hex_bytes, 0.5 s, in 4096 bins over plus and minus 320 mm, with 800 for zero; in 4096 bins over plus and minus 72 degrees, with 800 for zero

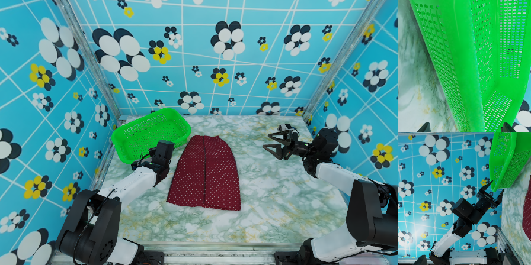R 267 552 417, -96 -3 28, -4 100 -2, 64. L -199 689 446, -30 62 72, -20 -78 59, 61. Camera 797, -1 76 64, 100 1 0

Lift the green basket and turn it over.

8008008008008008004EC8247FD8DC7FD8447D17F8
